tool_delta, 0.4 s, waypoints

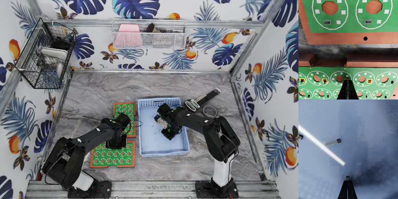R 136 965 392, 0 100 0, 70 0 72, 2. L -145 943 317, 0 100 -1, 100 0 3, 2. Camera 981, 2 84 55, 100 -2 0

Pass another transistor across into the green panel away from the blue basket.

R500499475501499500498 L501500490500498500514
